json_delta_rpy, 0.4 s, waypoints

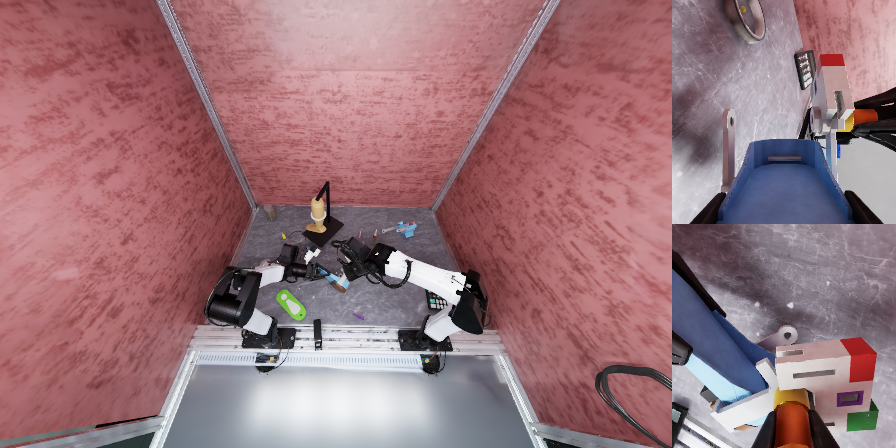R 218 -9 157, 27 27 -93, 50 -86 -10, 19. L 226 93 108, -2 -96 -29, -27 -28 92, 68. Camera -130 52 873, 64 0 -77, 1 -100 1

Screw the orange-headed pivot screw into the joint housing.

{"right": {"position": {"x": -0.5, "y": 0.7, "z": 1.4}, "rotation": {"roll": 7.2, "pitch": 15.3, "yaw": -38.9}, "grip": 0.00}, "left": {"position": {"x": -0.8, "y": -0.1, "z": 0.3}, "rotation": {"roll": -0.3, "pitch": -0.1, "yaw": 0.0}, "grip": 0.29}}
